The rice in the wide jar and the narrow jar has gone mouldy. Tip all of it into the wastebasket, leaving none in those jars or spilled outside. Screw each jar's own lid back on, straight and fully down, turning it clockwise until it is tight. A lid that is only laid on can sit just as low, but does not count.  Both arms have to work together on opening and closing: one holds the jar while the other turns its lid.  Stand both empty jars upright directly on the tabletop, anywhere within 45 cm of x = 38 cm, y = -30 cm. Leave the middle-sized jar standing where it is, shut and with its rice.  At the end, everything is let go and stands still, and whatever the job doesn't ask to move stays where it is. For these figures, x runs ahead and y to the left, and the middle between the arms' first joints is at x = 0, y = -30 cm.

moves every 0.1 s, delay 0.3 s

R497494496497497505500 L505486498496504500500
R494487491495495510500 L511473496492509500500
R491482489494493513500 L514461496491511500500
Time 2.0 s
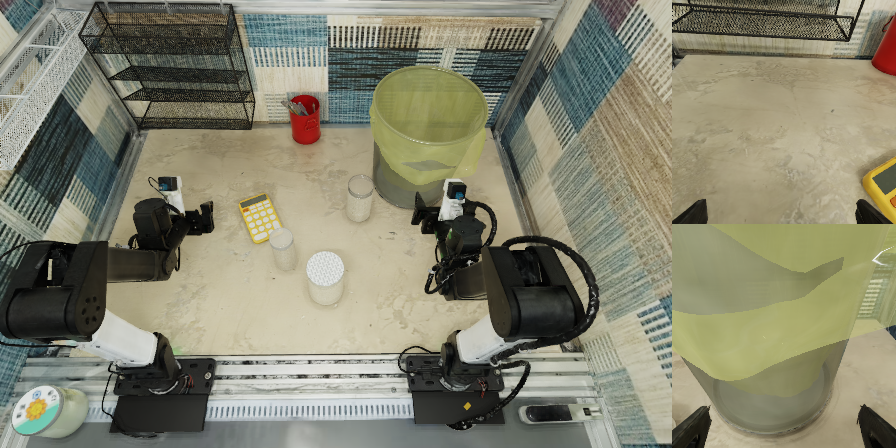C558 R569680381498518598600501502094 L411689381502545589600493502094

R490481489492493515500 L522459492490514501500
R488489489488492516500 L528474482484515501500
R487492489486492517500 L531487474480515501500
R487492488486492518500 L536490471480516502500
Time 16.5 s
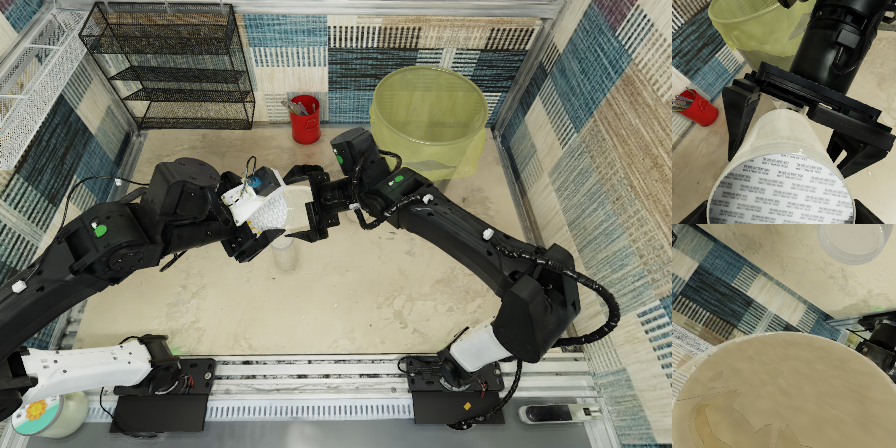C558 R478649343411545502523550417094 L475629339554561558556526421085

R500504501
R500503501
R500501500
hold
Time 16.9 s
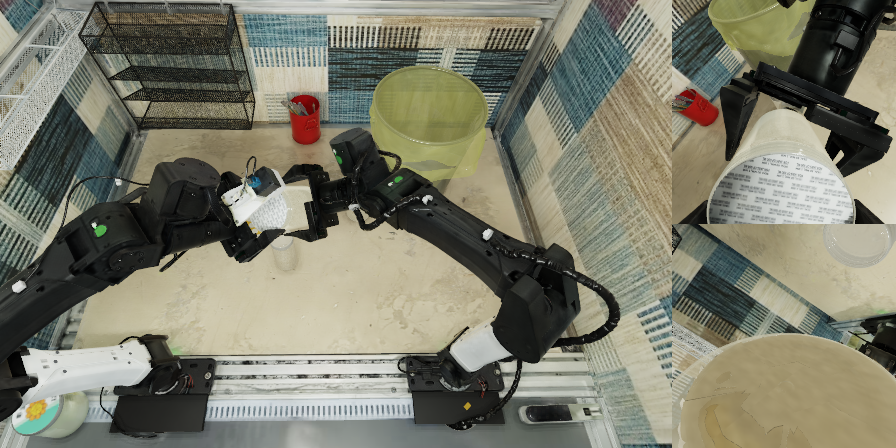C558 R478650344411546504522551417094 L474629339554561558556526421085

hold
R500500500500500500460
R500500500500500500460
R500501500500500500460
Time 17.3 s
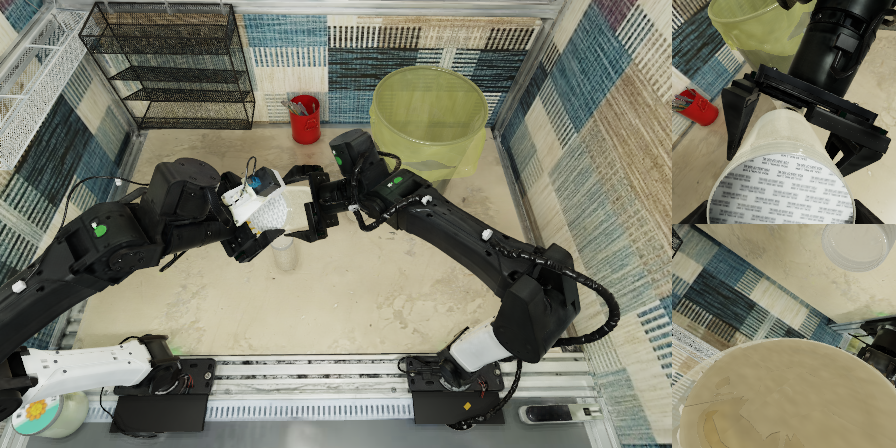C558 R478650344411546505522551417094 L474629339554561558556526421085

R500500500499500500460
R500500500499500500460
L500500500497494495490
L500500500493488490490
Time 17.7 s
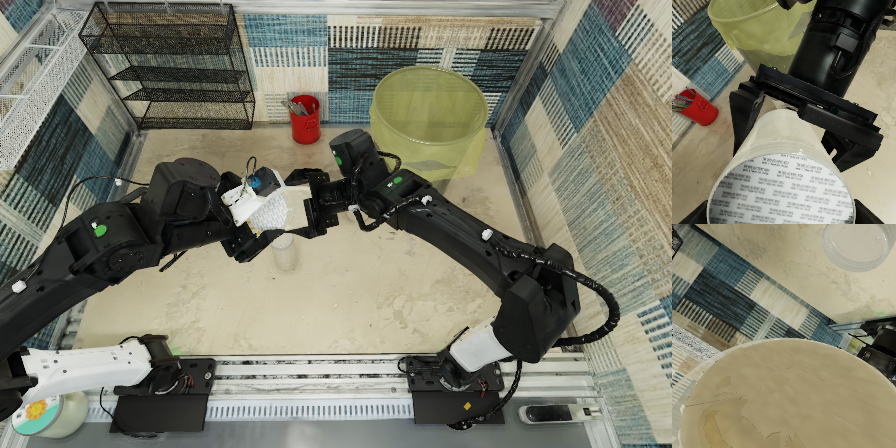C558 R478650344411546505522552417081 L474629339554561558556526421085

L500500500490483486490
L499500501488479484490
L499500501487477482490
L499500502487476481490
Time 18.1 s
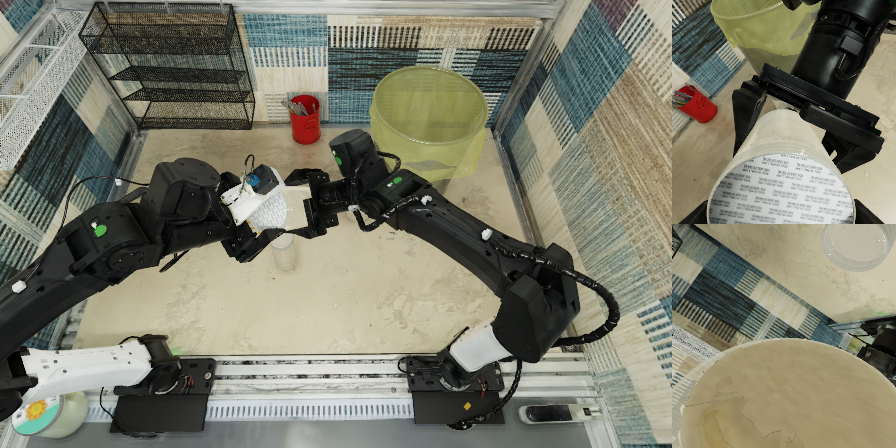C558 R478650344411546504522551417081 L474629339553561559561520423085

L499500502487475481490
L499500503487475481490
L499500503487475481490
L499500504487475481490
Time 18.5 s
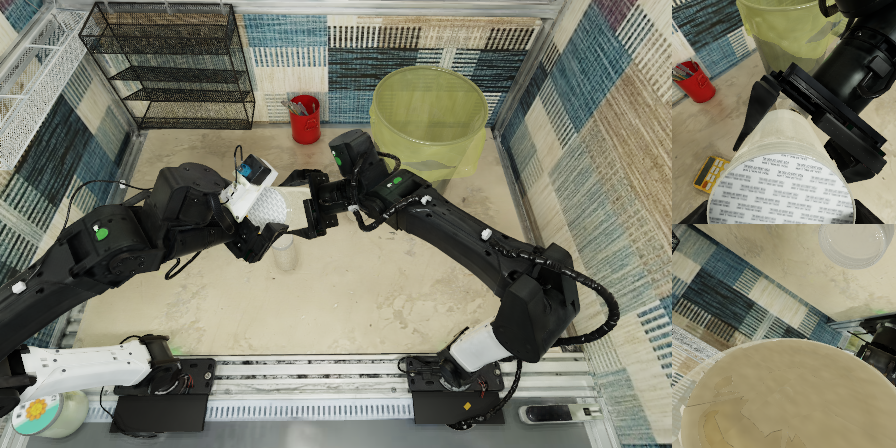C558 R478650343411546504523550417081 L473629339551561561576502435085

L499499504487475481490
L499499503487475482490
L499498503487475483490
L499498503488475483490
